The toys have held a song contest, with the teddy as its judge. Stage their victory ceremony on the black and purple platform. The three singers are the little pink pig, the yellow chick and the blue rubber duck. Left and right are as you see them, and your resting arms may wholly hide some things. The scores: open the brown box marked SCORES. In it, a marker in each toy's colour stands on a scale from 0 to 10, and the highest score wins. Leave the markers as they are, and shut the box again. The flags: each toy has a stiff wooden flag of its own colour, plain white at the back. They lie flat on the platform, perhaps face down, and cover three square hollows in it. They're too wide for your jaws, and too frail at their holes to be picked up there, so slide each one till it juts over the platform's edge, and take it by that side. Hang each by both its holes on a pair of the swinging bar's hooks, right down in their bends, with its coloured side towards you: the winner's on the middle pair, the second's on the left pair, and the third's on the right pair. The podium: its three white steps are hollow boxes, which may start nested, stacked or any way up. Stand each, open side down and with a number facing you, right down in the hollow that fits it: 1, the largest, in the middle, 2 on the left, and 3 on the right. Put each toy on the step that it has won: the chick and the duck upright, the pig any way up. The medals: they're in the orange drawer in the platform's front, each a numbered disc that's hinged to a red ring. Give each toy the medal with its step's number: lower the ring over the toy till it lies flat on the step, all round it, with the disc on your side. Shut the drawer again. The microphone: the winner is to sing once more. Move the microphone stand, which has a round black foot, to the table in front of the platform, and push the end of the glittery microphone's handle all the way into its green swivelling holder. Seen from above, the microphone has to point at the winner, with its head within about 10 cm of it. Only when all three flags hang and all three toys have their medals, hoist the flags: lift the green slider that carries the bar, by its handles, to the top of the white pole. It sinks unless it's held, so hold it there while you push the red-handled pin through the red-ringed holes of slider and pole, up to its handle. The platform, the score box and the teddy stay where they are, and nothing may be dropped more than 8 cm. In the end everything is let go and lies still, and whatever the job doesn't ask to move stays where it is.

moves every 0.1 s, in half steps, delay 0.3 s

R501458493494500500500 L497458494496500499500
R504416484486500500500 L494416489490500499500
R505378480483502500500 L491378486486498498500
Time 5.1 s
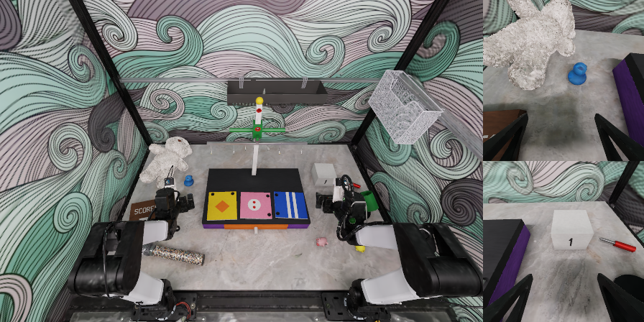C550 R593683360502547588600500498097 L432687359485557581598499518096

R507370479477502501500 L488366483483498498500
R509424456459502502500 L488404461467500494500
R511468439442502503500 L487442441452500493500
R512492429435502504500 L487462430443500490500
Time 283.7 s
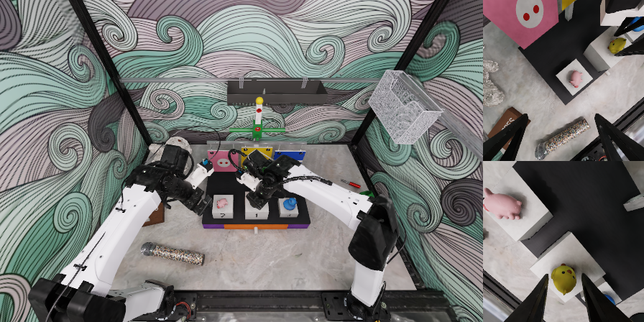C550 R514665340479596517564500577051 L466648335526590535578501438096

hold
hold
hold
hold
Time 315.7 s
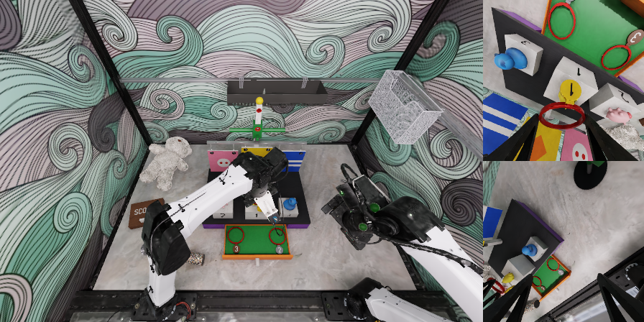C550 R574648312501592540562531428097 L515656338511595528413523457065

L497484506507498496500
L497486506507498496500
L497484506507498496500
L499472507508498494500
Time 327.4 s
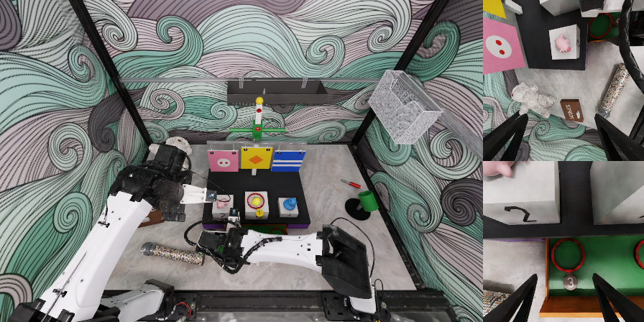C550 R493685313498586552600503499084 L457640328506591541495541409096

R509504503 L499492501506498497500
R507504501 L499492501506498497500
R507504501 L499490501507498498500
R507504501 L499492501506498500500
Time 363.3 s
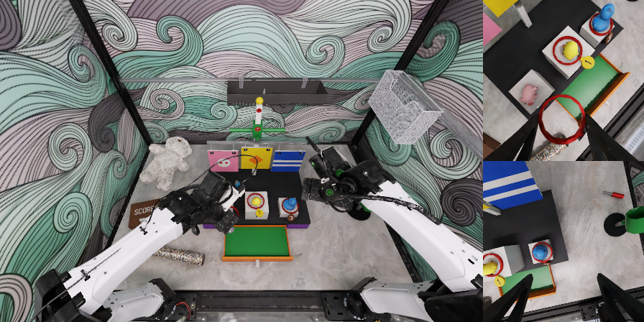C550 R566645334507591541597502477097 L489656325533588535571501430065

L504500528511516491500
L520494505508514491500
L520494497507512493500
L514494494503508494500
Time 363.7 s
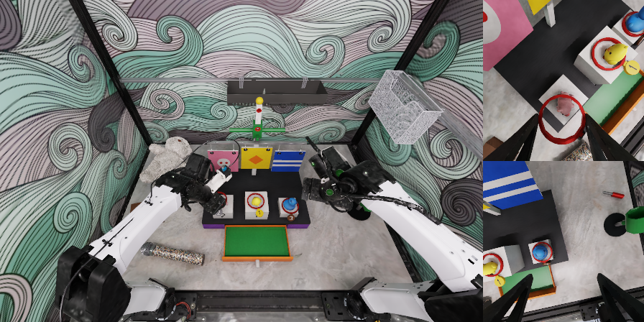C550 R566645334507591541597502477097 L480660339533588535571500430065

L513494493501506496500
L511494491501506496500
L511494491501504496500
L511494491501504496500
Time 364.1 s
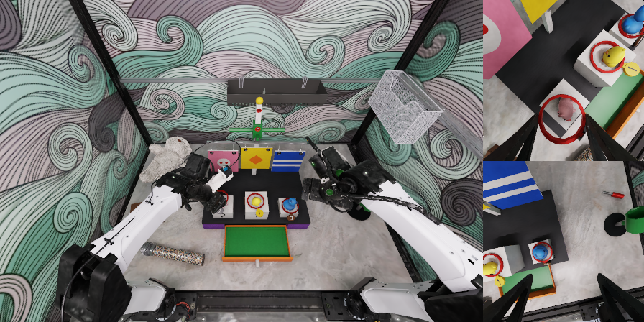C550 R566645334507591541597502477097 L481660341536586536568502427065

L510494490498504496500
L510492490498504496500
L510492490498504496500
L510492490498504496500
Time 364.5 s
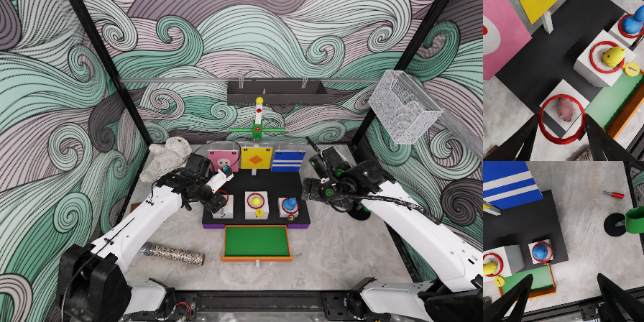C550 R566645334507591541597502477097 L481660341537586536568502427065

L510492490
L510492490
L508492491
L506494494
L501494496
L501494496
L500494497
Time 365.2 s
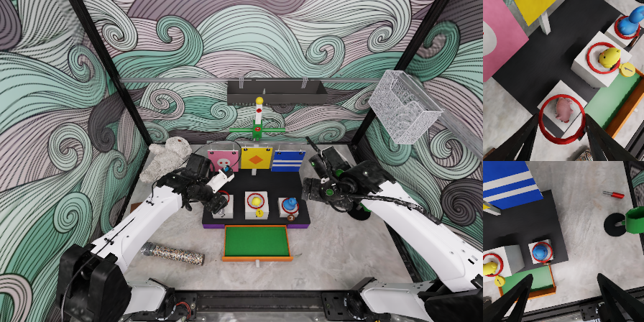C550 R566645334507591541597502477097 L482660340538585535567501426065

L500494497
L500494497
L500494497
L500494497
L500494497
L500494497
L500494500
L500492500
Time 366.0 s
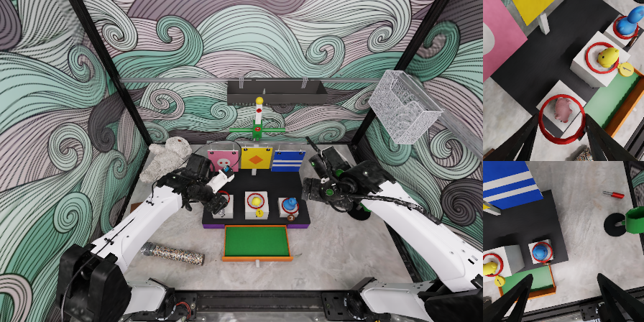C550 R566645334507591541597502477097 L482660340539585535567500426065

L500492500
L503500503
L504510504
L504518504
L503528506
L500536506
L500536506
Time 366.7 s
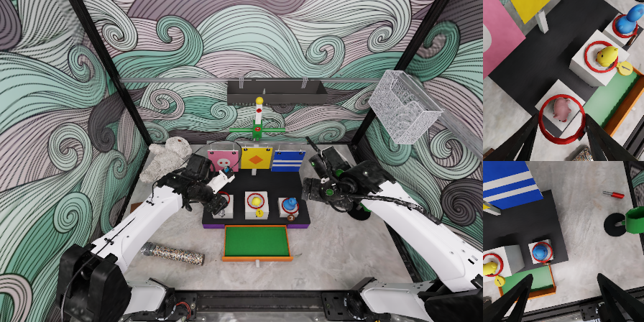C550 R566645334507591541597502477097 L482660340539586534566500425065

L502526507
L502526510
L502526510
L502530507
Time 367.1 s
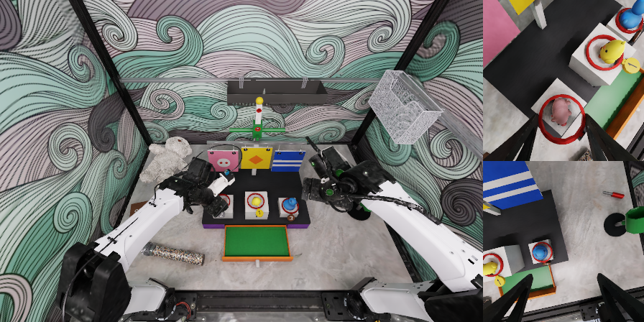C550 R566645334507591541597502477097 L483664339539586534566500425065

L500532506
L500532506
L500532506
L500528506
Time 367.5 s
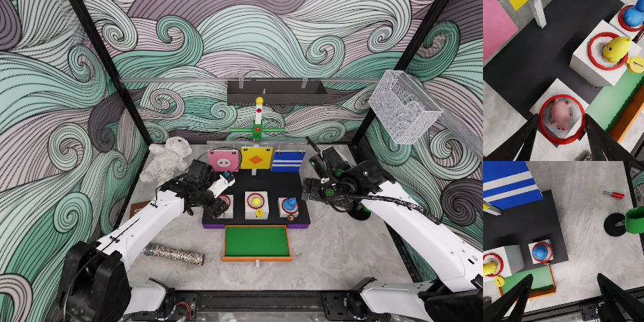C550 R566645334507591541597502477097 L483666339539585535566500425065

L502522507
L502518507
L500516506
L500516503
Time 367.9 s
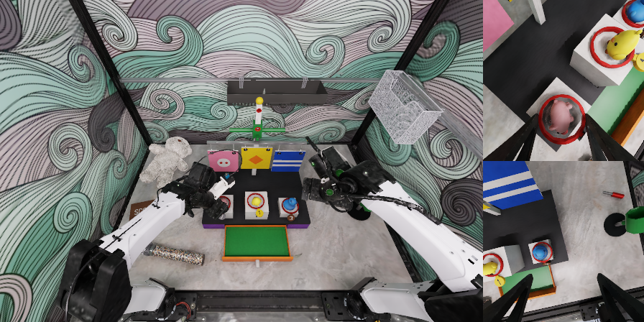C550 R566645334507591541597502477097 L483669339539585535566500425065

L500516503
L500516503
L499516504
L500516503
L500516503
L499512501
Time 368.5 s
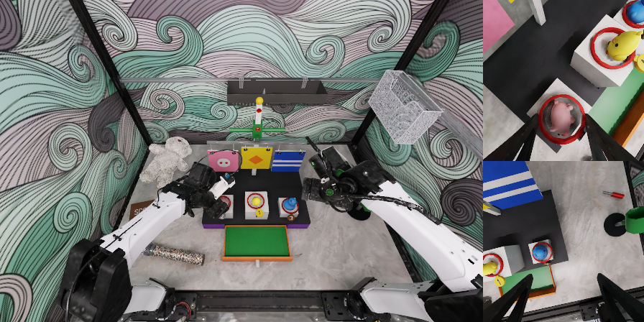C550 R566645334507591541597502477097 L483669340539585535566501425065

L499512501
L499512501
L499512501
L499512501
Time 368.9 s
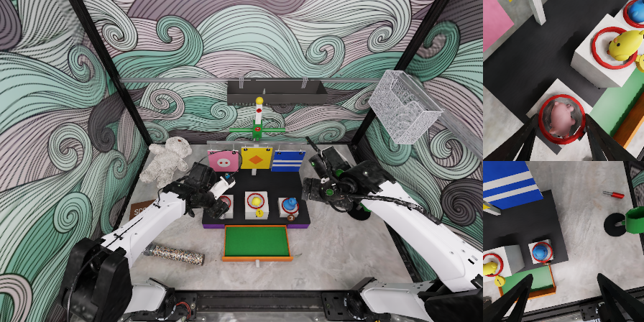C550 R566645334507591541597502477097 L483669340539585535566501425065

L499512501
L499512501
L499510501
L499506501
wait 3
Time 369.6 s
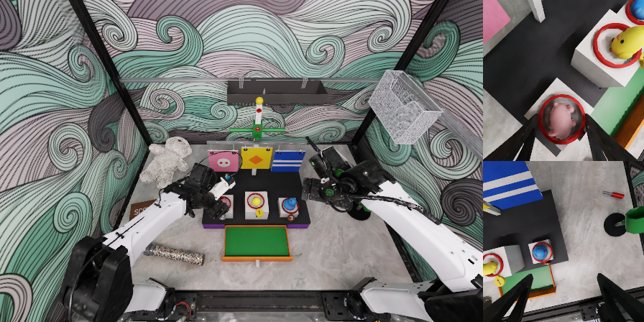C550 R566645334507591541597502477097 L483670340539585535566500425065

L499502501500500500516
L497502500500500500516
L497500500500500500511
L499502499
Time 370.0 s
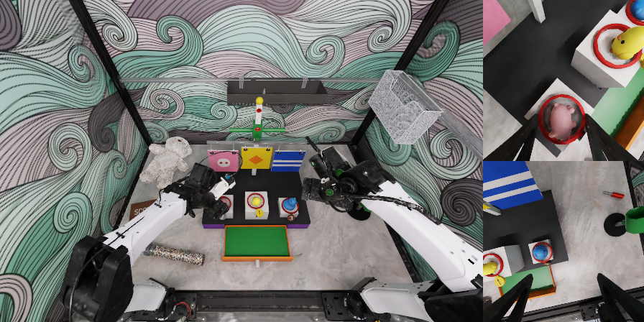C550 R566645334507591541597502477097 L483670340539585535566500425067

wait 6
R484516482506496500495 L500484500
R469532463511494500495 L500470500
R459546444517492497490 L500456500
R465534458517496500490 L499454501
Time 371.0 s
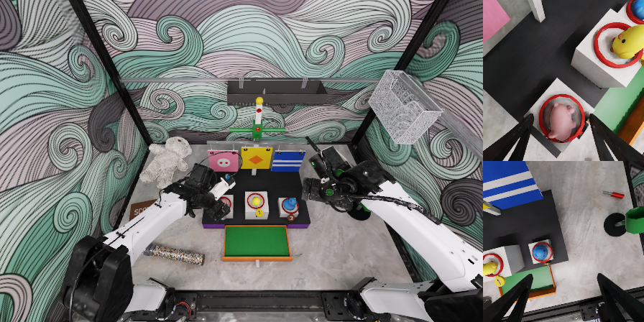C550 R566645334507591541597502477097 L483671340539585535566500425080

R468532467520500500490 L499452499
R465536467523502499490 L497454494
R459548453524498498490 L498448493
R469534465521502498490 L498452496
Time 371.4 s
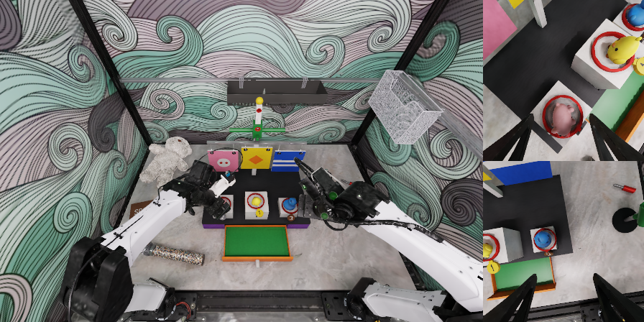C550 R560651325505589545599502485083 L483667341539585535566500425080

R472532471524504501490 L498460493
R468532470524504501490 L497468492
R464544454525500499490 L498468493
R472534465523504499490 L498468496
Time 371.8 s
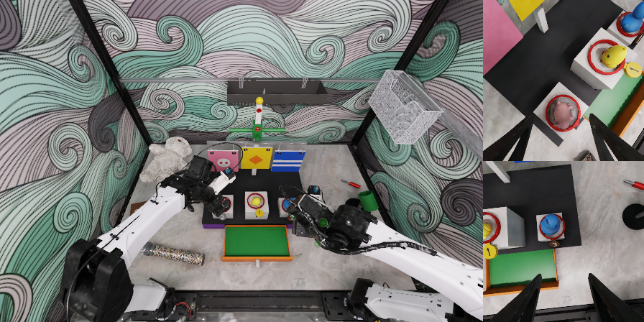C550 R553658317504585552599502490069 L483663341539585535566500425080

R475534468523506499490 L500468497
R472538465524506498490 L500472497
R466550454525502497490 L500472497
R478542465523504497490 L499472499
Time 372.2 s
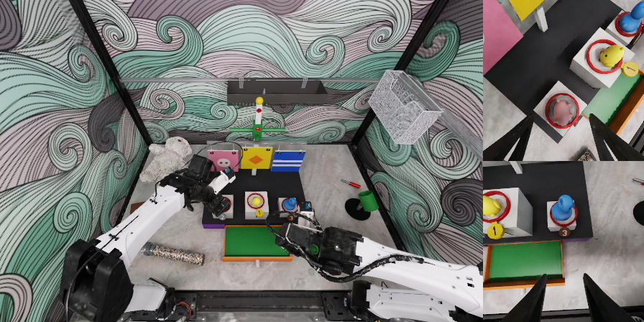C550 R547664309501581559600502495054 L483662340539586534566500425080

R481538468523504499490 L499472499
R476536464525502499490 L499472499
R471546453527498498490 L499472499
R482538466523502497490 L499472499
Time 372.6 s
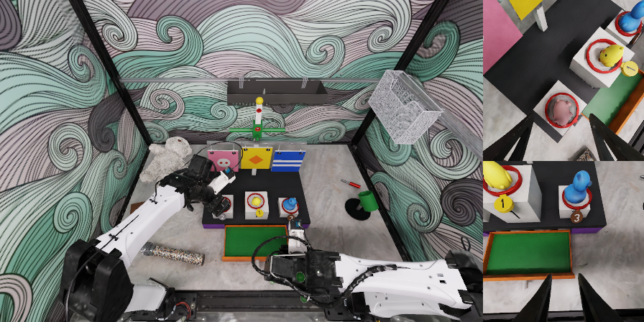C550 R540671301501577564600500498041 L483663340538586533566499425080

R490544476524504498490 L500472497
R490550479523502499490 L501476499
R495542485520500497490 L501486499
R504548496516502498491 L500494497
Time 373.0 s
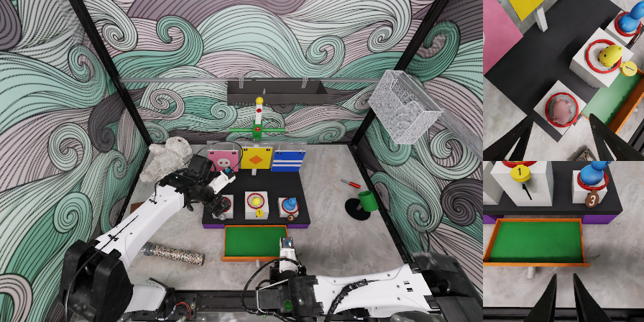C550 R533678293499571570600501501025 L483662340539586534566500425080

R510550507514504500495 L500496497
R513548527513502498500 L500496500
R514538541511500497500 L500496500
R510516559510498498500 L500494500
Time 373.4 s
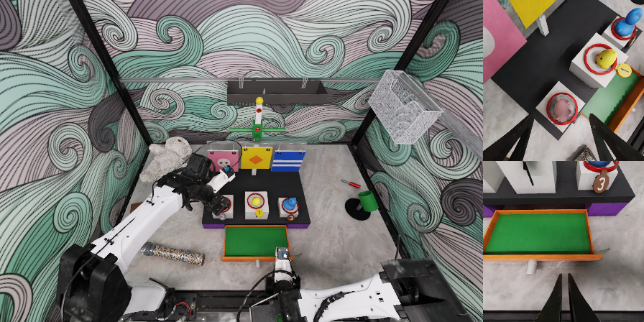C550 R531686290499568573600501501011 L483660340539585535566500425080

R507504573510498496500 L500494500
R506496575511496494500 L500494500
R505492576511494494500 L501494501
R506492575510492493500 L503494500
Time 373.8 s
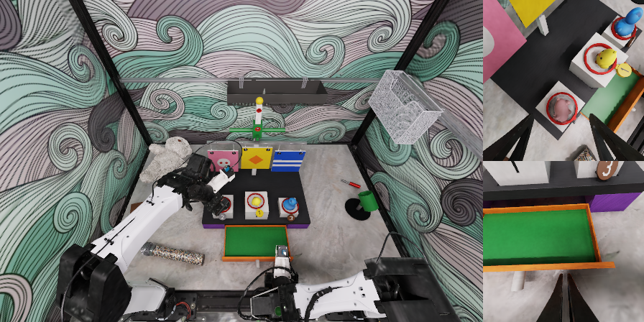C550 R531692295500568574600503498010 L483660340539585535566500425080

R508492576510492493500 L503496500
R505494573510492493500
R503494569507492493500
R501496548506494494500
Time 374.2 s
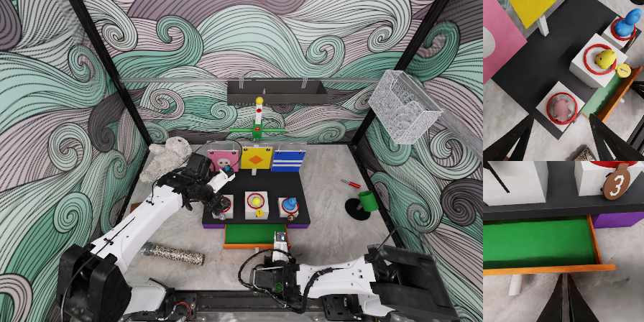C550 R532692307500567575600503497010 L483659340539585535566500425080

R501498542504494496500
R501500537504494496500
R501502531504496496500
R502502527504498496500
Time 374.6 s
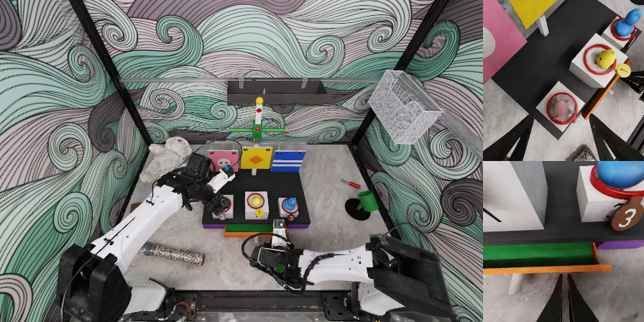C550 R532691316500565576600502499010 L483659340539585535566500425080

R502504524
R502504527
R502504521
R502504518
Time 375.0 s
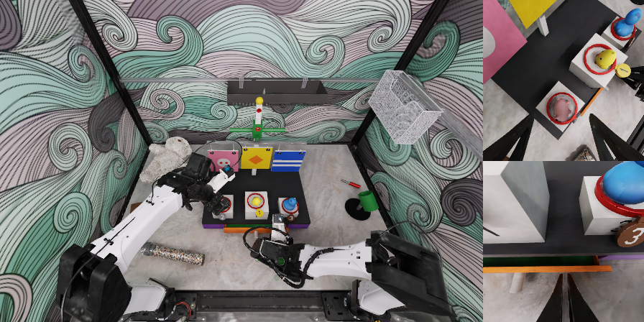C550 R532691321499565576600501500010 L483659340539585535566500425080

R502504518
R501504523
R501504523
R499502518
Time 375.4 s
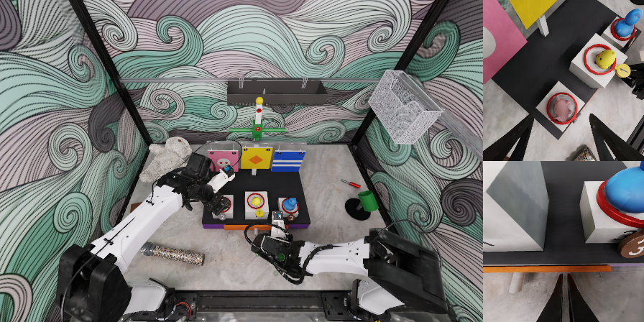C550 R532691323499565576600501500010 L483659340539585535566500425080

R500500517
R499498518
R499498518504504501500
R499498518506504503500
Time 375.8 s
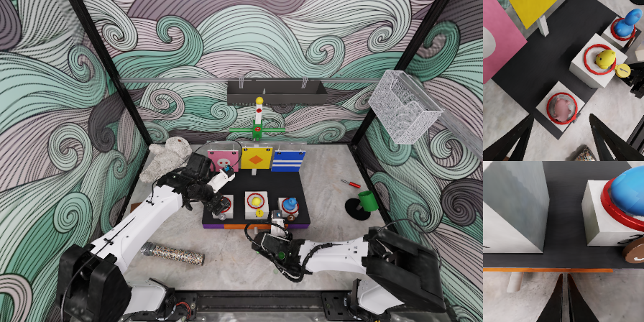C550 R532692324499566575600499502010 L483659340539585535566500425080

R499498518506504503500
R499496518506504503500
R500496517506504503500
R499496518506504503500
R500498517506504503500
R500496517506504503500
R500498517506504503500
R500498517506504503500
R501486501506504503500
R501474484506504503500
R502464469506504503500
R503452456504504501500
R506454453506504500500
R512460456506506497500
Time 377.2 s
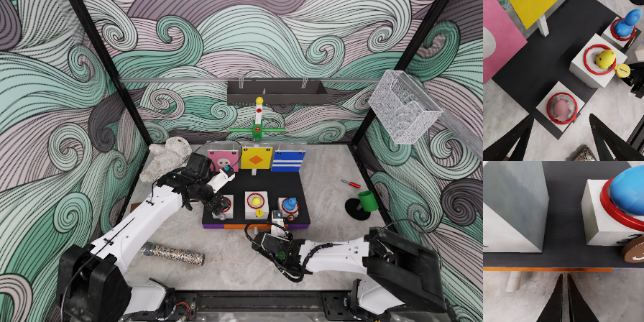C550 R532692324499566575600499502010 L483659340539585535566500425080

R519474468504506496500
R519482480506506494500
R520486491504506496500
R513488495506506497500
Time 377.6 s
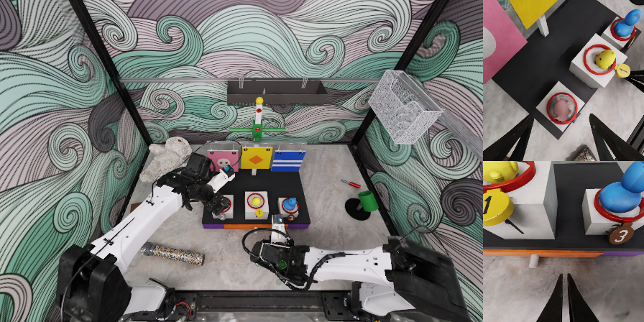C550 R530685316496566575600502503010 L483659340539585535566500425080

R507488498506504497500
R506486500507502498500
R506488500507502498500
R506490500507502498500
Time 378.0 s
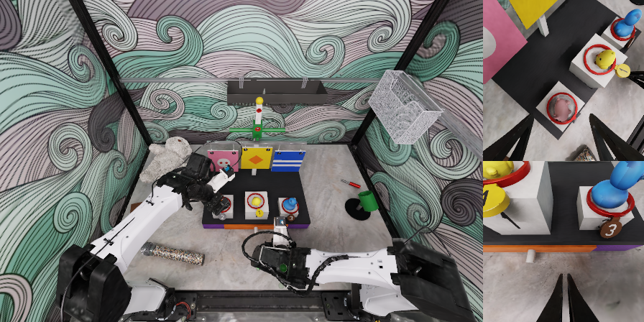C550 R532684314499566575600501501010 L483659340539585535566500425080

R506490500507502498500
R506490500507502498500
R506490500507502498500
R506490500506502497500
R506490500506502497500
R504492501
R501492501
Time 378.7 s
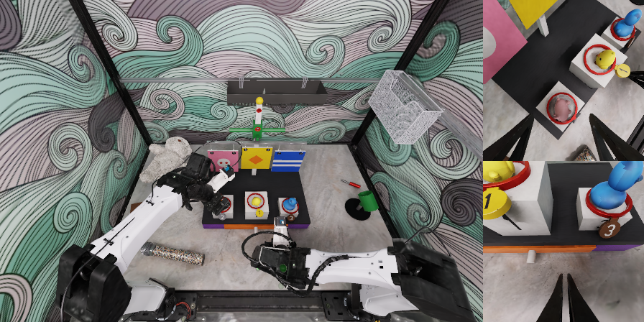C550 R532684314499566575600501501010 L483659340539585535566500425080

R500494500
R499494501
R499494501
R499494501
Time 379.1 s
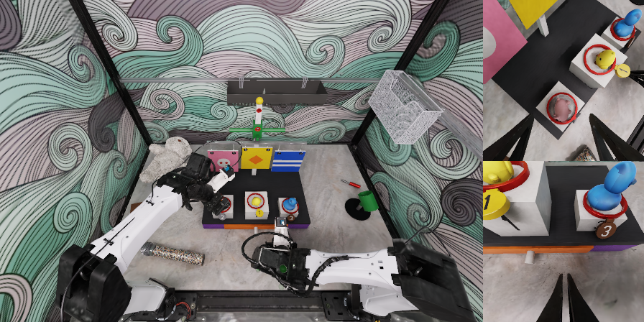C550 R533684314500565576600500500010 L483659340539585535566500425080

R499494501
R500494500
R500494500
R500496500
R499494501
R499494501
R544474503494492497507
R591452503486486495507
R630438502477480492513
R643444498471474484509
R641466488464466474513
R638482480458460468508
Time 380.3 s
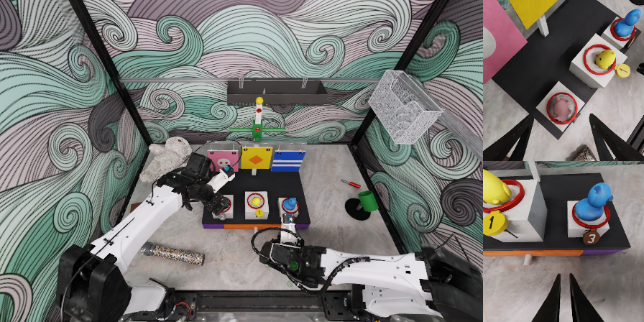C550 R540676316496565576600504501018 L483659340539585535566500425080

R631490481455454469513
R616480486454448476509
R599476500457442484513
R586480508459436491509
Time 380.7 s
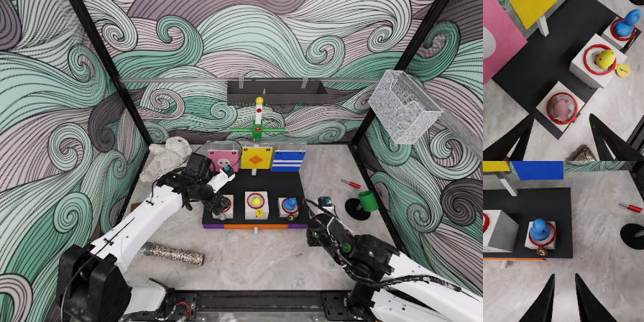C550 R566664319497572569600501502034 L483659340539585535566500425080

R577490524460432495514
R574494538463432498510
R575498555469434501515
R581500566473440502510
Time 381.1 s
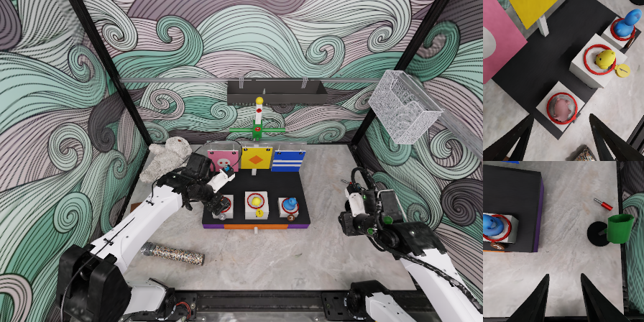C550 R592658321502585553599492509051 L483659340539585535566500425080

R585502573475446503514
R591504576476450502509
R591510573475456503514
R589516566475460503509
